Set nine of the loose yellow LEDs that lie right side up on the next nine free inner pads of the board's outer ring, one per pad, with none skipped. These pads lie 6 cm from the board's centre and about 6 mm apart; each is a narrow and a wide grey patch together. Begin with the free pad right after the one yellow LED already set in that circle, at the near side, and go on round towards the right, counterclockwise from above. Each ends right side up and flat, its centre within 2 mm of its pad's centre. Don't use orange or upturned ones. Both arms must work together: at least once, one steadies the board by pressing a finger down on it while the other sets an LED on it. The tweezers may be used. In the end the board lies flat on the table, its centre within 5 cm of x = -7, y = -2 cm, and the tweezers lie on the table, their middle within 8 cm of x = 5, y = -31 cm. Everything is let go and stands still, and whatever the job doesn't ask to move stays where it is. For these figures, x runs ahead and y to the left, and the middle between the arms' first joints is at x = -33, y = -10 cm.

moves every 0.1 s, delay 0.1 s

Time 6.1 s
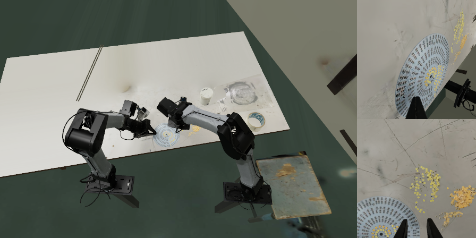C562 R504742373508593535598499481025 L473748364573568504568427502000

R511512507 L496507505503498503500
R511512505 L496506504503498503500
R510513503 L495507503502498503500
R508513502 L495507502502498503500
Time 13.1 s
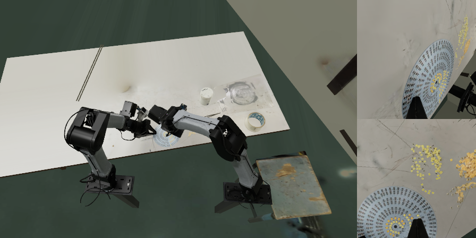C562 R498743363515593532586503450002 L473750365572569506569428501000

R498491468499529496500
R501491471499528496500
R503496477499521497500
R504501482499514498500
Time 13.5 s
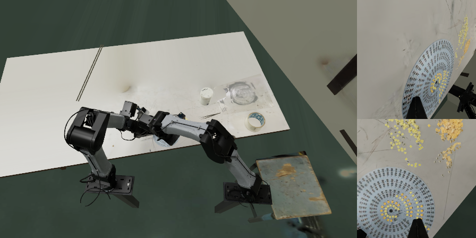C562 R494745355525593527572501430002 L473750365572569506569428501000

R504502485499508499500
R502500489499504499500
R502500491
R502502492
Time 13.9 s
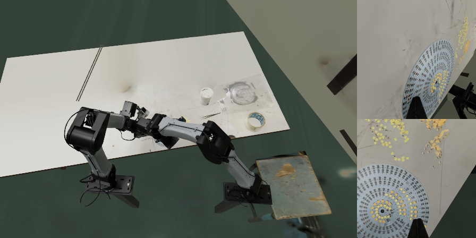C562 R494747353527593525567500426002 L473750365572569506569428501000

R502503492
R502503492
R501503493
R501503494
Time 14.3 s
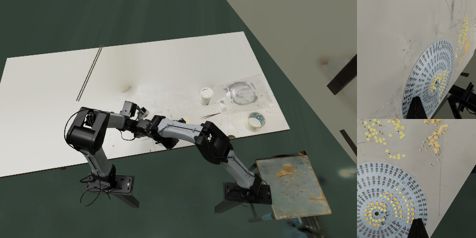C562 R495749352529593524567499426002 L473750365572569506569428501000

R501501495
R501498495
R501496496
R501495495
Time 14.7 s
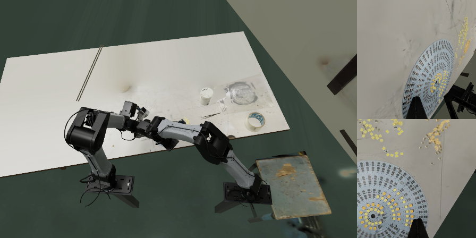C562 R495751352528593524567499426002 L473750365572569506569428501000

R501495495
R501495495
R502495496
R502495497
R502495498
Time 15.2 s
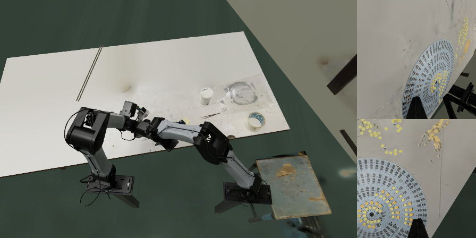C562 R495751351529593524567498426002 L473750365572569506569428501000

R501494499
R501494499
R501494500
R500494500
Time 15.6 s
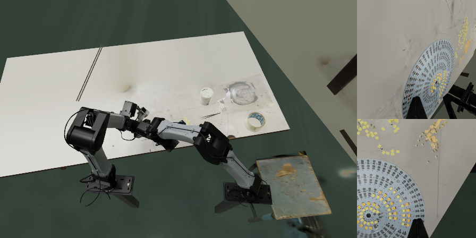C562 R495751350529593523567497426002 L473750365572569506569428501000

R499495500
R499495501
R499497501
hold
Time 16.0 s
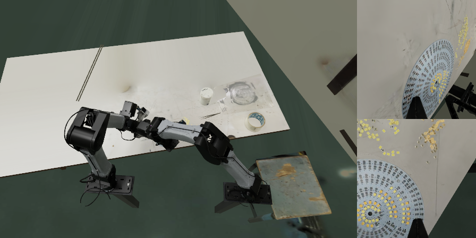C562 R495750350529593524567498426002 L473750365572569506569428501000

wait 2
R498501500
R497502499
R497503499
R497504499
R497505500
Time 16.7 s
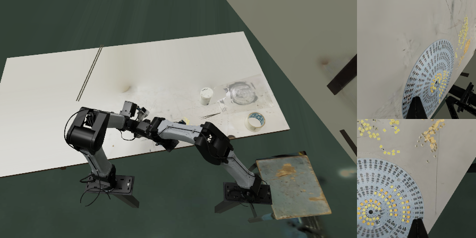C562 R495750350528593524567498426002 L473750365572569506569428501000

R498506500
R498507501
R498507501
R498507501
R498507501
R498507500
R498507501
R498507500
R499507500
R500506500
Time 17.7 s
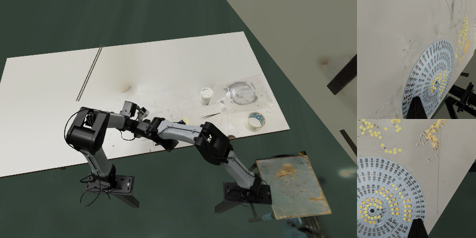C562 R494750350528593524567500426002 L473750365572569506569428501000

R500505499
R500503499
hold
hold
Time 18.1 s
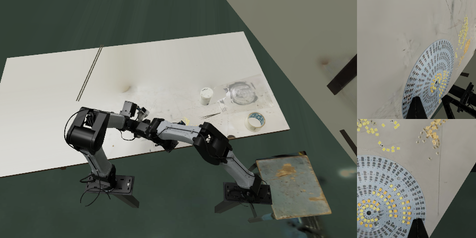C562 R494751350528593524567499426002 L473750365572569506569428501000

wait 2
R500499501501500501523
R500498501501500501523
R497485502502500504514
R495472504504500507500
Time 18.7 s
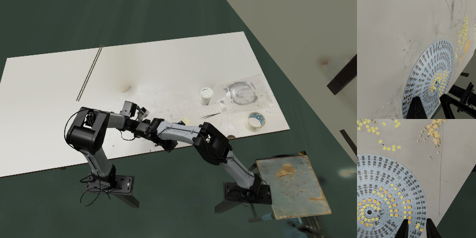C562 R494751350528593524567499426024 L473750365572569506569428501000

R493463504505500509500
R492455505506500511500
R495463506505492509500
R499474507503483505500
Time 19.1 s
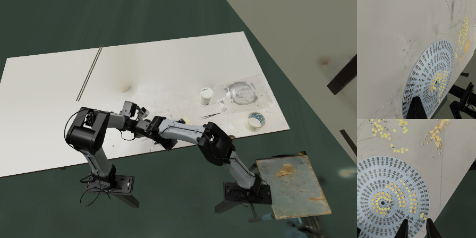C562 R492743351521594528567507426024 L473750365572569506569428501000

R503484509502476501500
R503488512502472500500
R502487516503470501500
R502484519504470502500
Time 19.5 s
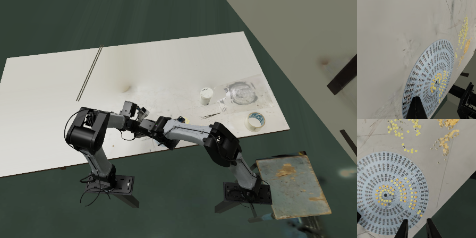C562 R494744351516594530583503444024 L473750365572569506569428501000

R501483522504470503500
R500483522504469503500
R500485521504468503500
R500486521504468503500
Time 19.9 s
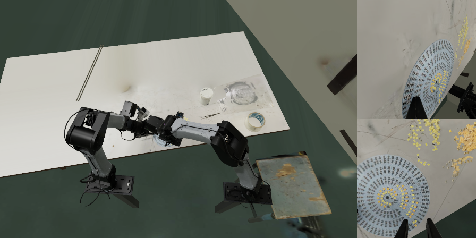C562 R497743355508594533595502469024 L473750365572569506569428501000

R500486520504468503500
R498486521504468503500
R498486520504468503500
R498486520504468503500
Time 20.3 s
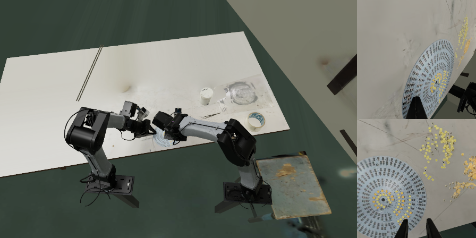C562 R500743359501595533600500497024 L473750365572569506569428501000

R498486519504467504500
R498486519505467504500
R497486518505467504500
R496486517505467504500
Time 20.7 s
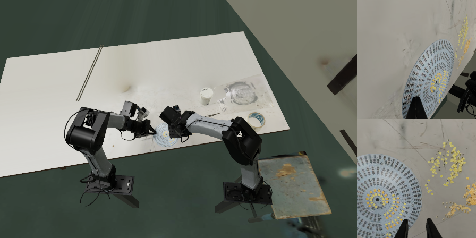C562 R503744363493595530597499526024 L473750365572569506569428501000

R495486516505467504500
R496486515505467504500
R495485514505467504500
R495485513505467505500
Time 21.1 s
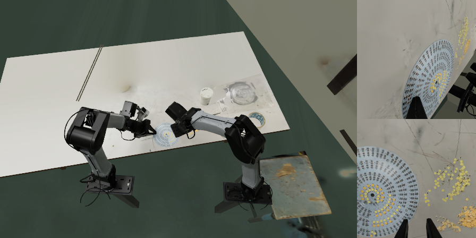C562 R504745366485596525585499553024 L473750365572569506569428501000

R497490511505475505500
R498494510505484506500
R499496508505490506500
R497493509505494506500
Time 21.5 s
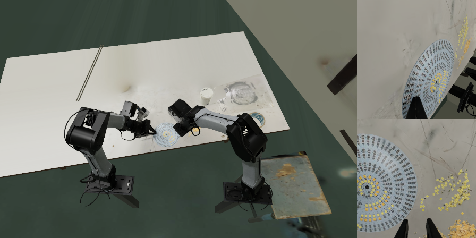C562 R506747367482596522574499567024 L473750365572569506569428501000

R496492510505496506500
R496492510506497506500
R497495509505498506500
R498495508504498506500
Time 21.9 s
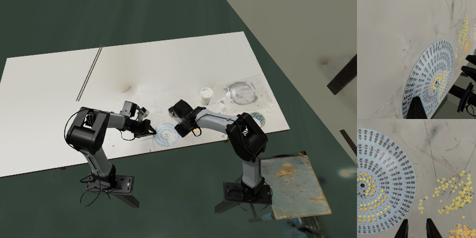C562 R507749367481596522573499569024 L473750365572569506569428501000

R496493510505499506500
R495492509505499506500
R495492508504499505500
R495491508504499505500
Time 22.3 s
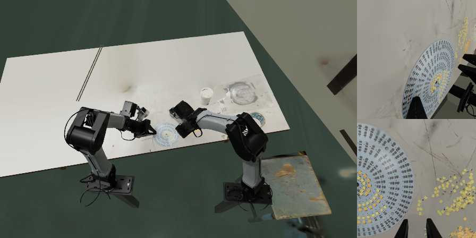C562 R508750367480595522573499569024 L473750365572569506569428501000

R495490508504499505500
R495490508504499505500
R495490508504499505500
R495490508504499505500
R496490507503499504500
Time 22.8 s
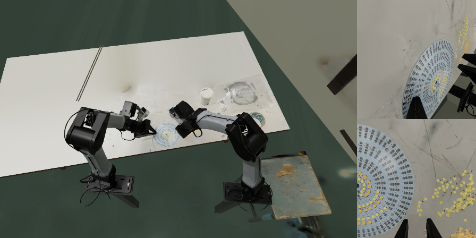C562 R507750368479595523573499569024 L473750365572569506569428501000

R497491505503499504500
R497492503502499503500
R498495502
R499498501
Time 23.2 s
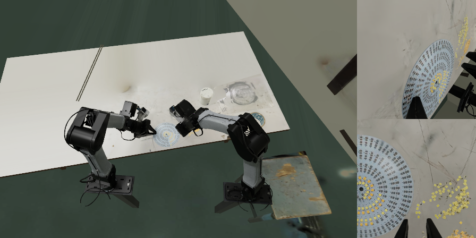C562 R506748369475593525572500570024 L473750365572569506569428501000

hold
hold
R500503502501500501486
R499505505502500502486
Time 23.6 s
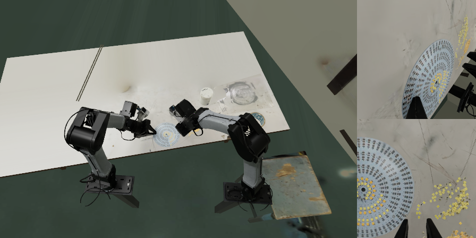C562 R506748369475593525572501570018 L473750365572569506569428501000

R500505504502500502492
R500506502
R500508500500500499500
R500508499
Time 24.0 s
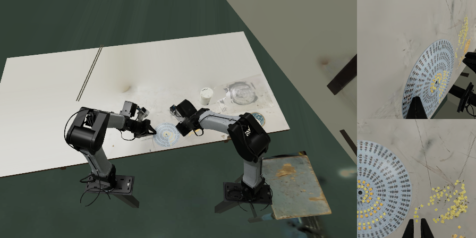C562 R506749370473592527572501570011 L473750365572569506569428501000

R501509498
R501511498498500498500
R502512497498500498500
R502513497498500497500
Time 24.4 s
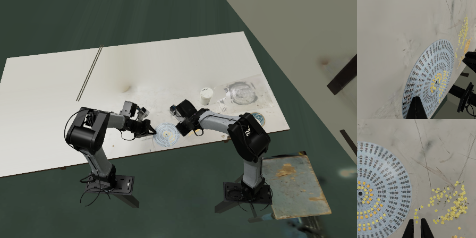C562 R506749371473592527572501570011 L473750365572569506569428501000

R502513497497500497500
R502514497497500497500
R502514497497500497500
R502514497497500497500
R502513497497500497500
R502513497497500497500
R502510497498500498500
R501505499
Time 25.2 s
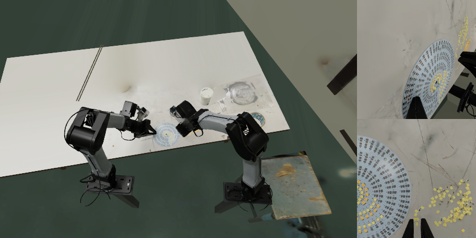C562 R507752370475593525572501570011 L473750365572569506569428501000

hold
hold
R500501500500500500495
R500500500500500500495
R500500500500500500495
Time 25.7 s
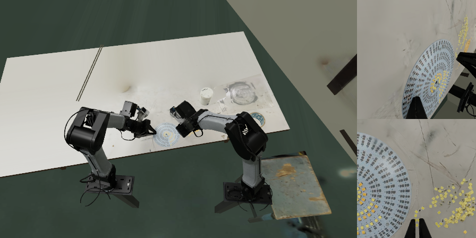C562 R507752370475593525572501570003 L473750365572569506569428501000

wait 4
R500500500500500500506
hold
hold
hold
R498487502503500502500
R495474505506500504500
R494464507508500506500
R494455509509500508500
R495461506508509506500
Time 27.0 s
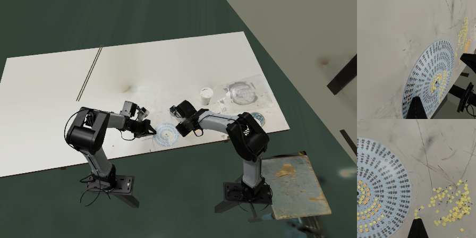C562 R506747371472592528572501570002 L473750365572569506569428501000

R495472501505517504500
R496483497502524502500
R495485495500528502500
R496484496501531502500
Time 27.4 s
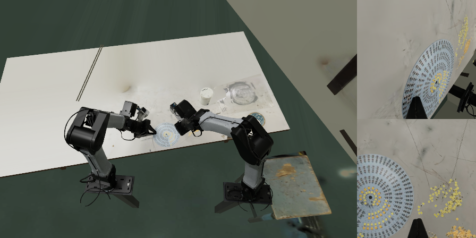C562 R504743369475591534582501558002 L473750365572569506569428501000

R497485497501533502500
R499489495500534501500
R501493493500534500500
R502496492499534500500
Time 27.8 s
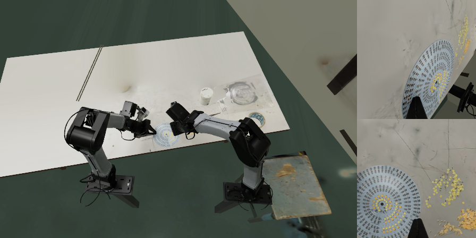C562 R501740367484591539594503533002 L473750365572569506569428501000

R503497490499535499500
R502497490499535499500
R502496490500535499500
R504497489500534498500
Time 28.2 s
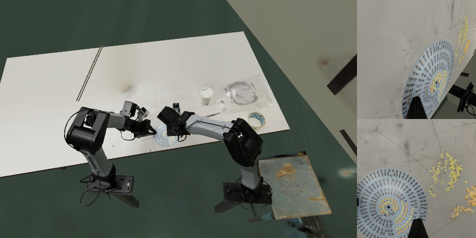C562 R499740363496592539600503503002 L473750365572569506569428501000

R506498488500534498500
R506498487500534497500
R507498487500534497500
R507498487500533496500
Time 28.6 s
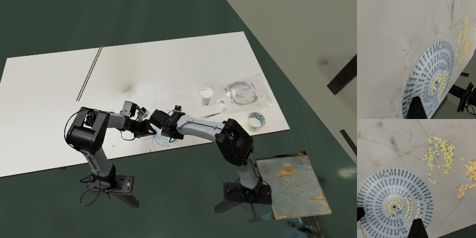C562 R496741360506593537596504473002 L473750365572569506569428501000

R509498486499533496500
R510498487499533496500
R510498487499533496500
R510499486499533495500
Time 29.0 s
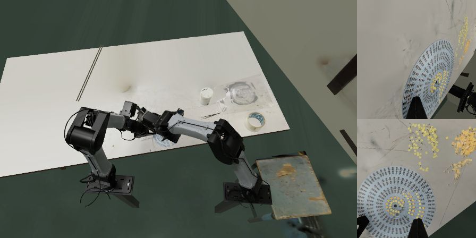C562 R495741358516594531584503446002 L473750365572569506569428501000

R510499485498532495500
R509505483498523495500
R509509483498515495500
R508511484498508495500
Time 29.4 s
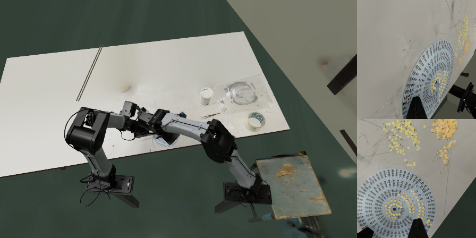C562 R494743355524594526568503427002 L473750365572569506569428501000

R507509487499504495500
R508510490499503495500
R508510491499502495500
R507512492499502496500
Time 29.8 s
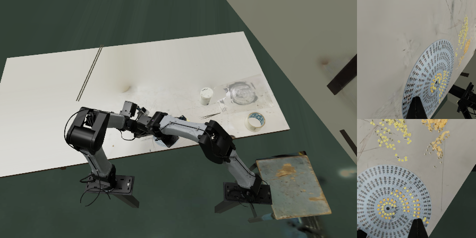C562 R494745353525594525566502425002 L473750365572569506569428501000

R506513493499501496500
R506512493499501496500
R506511494499501496500
R507509494499501496500
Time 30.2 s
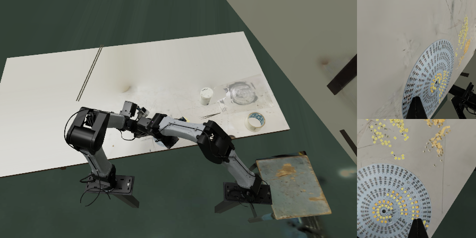C562 R494747353525594524566502425002 L473750365572569506569428501000

R507506494499500496500
R508505494499500496500
R508504494499500496500
R508503494499500496500
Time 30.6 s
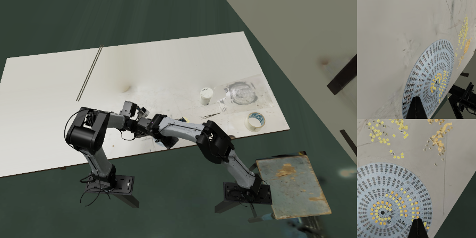C562 R494748353525594524566502425002 L473750365572569506569428501000

R507502494499500496500
R506501495500500496500
R506501496500501497500
R506501498500501497500
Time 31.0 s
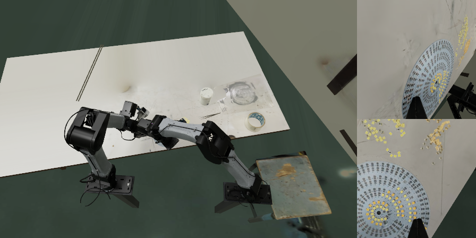C562 R494749352526594524566501425002 L473750365572569506569428501000

R506500500
R503499501
R502499502
R501499502
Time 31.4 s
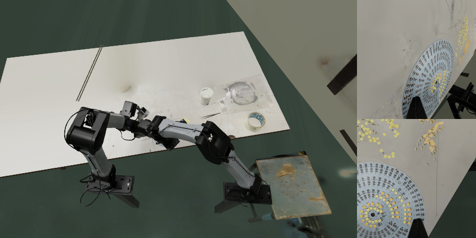C562 R496749351528593523565499424002 L473750365572569506569428501000

R501500502
R500499502
R499499502
hold
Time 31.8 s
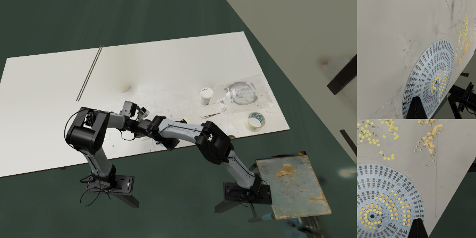C562 R496749351529593523565499424002 L473750365572569506569428501000

R499502500
R498503500
R498504500
R498505500
R498505500
R498505500
R498505500
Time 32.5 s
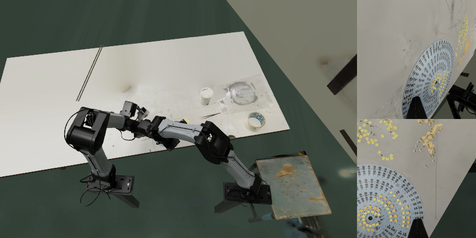C562 R496750351529593523565498424002 L473750365572569506569428501000

R498505500
R497504500
R497504500
R497504500
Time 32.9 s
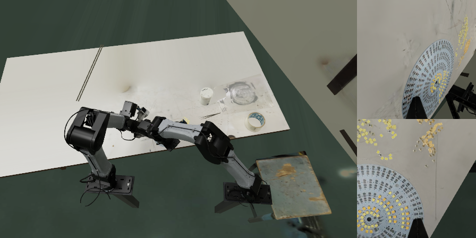C562 R496750351530593523565498424002 L473750365572569506569428501000

R497503500
R498503500
R498502500
hold
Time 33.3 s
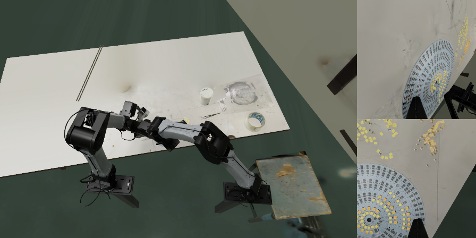C562 R496751351529593524565499424002 L473750365572569506569428501000

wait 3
R496486501502500503500
R493473503504500507500
R492465504505500509500
R491456505506500511500
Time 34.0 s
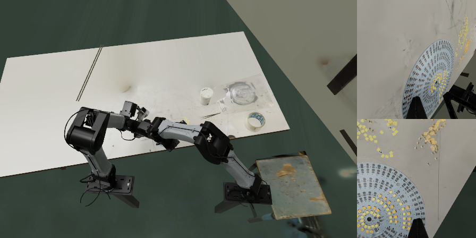C562 R495750351527593524565501424002 L473750365572569506569428501000

R501463507502500504500
R512475508497500496500
R514484507496500494500
R511497502497499494500
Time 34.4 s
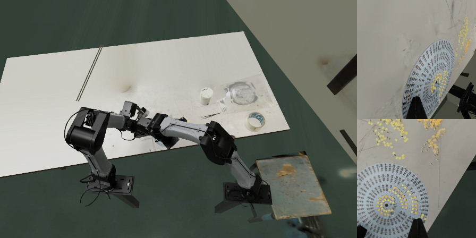C562 R494742353524593526565504424002 L473750365572569506569428501000

R508506497497499495500
R503510495498499497500
R503508496498499497500
R502508496
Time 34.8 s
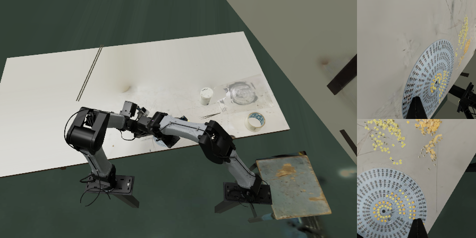C562 R496745352528593524565500424002 L473750365572569506569428501000

R500507497
R500508498
R499509498
R499509499
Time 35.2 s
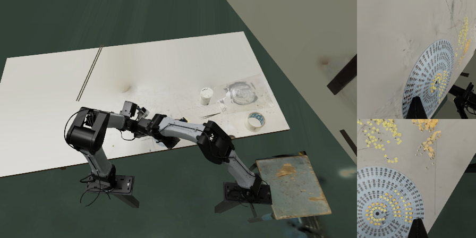C562 R496747352529593524566499425002 L473750365572569506569428501000

R499508499
R499505500
R500503500
hold
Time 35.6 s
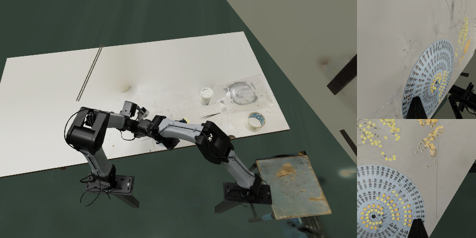C562 R496749352529593524566499425002 L473750365572569506569428501000

hold
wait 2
R500501498
R499503497
R499504497
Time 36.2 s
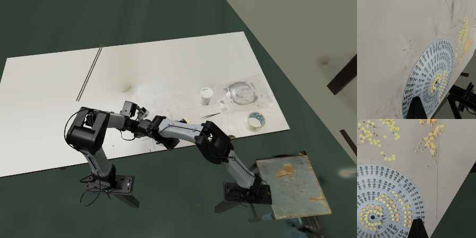C562 R496750351529593524566499425002 L473750365572569506569428501000

R498504497
R499504498
R499504499
R500504499
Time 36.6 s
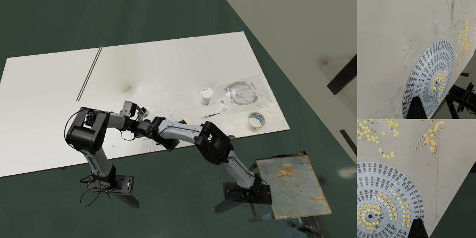C562 R496750351529593524566499425002 L473750365572569506569428501000

R500504499
R500503499
R499502500
hold
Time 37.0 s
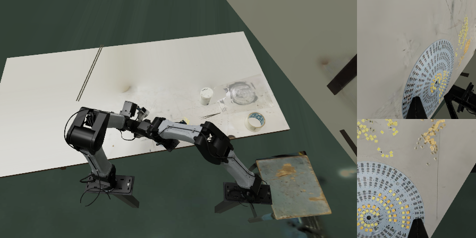C562 R496751351529593524566499425002 L473750365572569506569428501000

hold
hold
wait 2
R499499500501500501524
R499498500501500501524
